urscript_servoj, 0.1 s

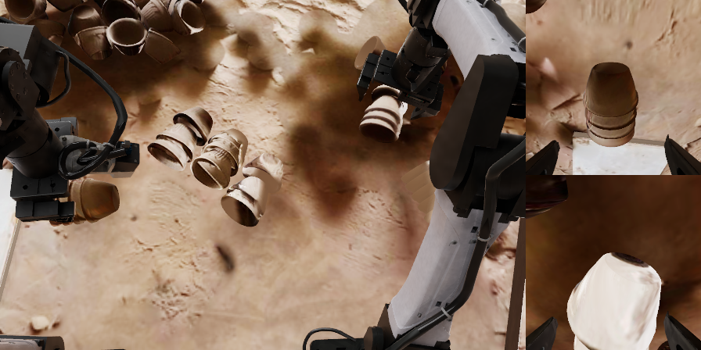R joints -10 126 103 -67 0 14, 420 -301 49, 1 0 -100, -40 -92 -1, 92. L joints -4 86 66 -71 0 81, 248 213 105, -1 0 -100, -100 -9 1, 91. Camera 7 -12 681, 40 -8 -91, -5 -100 7
servoj([-0.1665, 2.1912, 1.8026, -1.1759, 0.0042, 0.2406]) # right
rq_move(0) # right
servoj([-0.0734, 1.5037, 1.1439, -1.2343, 0.0070, 1.4143]) # left
rq_move(3) # left

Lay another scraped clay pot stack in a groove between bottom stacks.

servoj([-0.1664, 2.2068, 1.7833, -1.1780, 0.0018, 0.2321]) # right
rq_move(0) # left
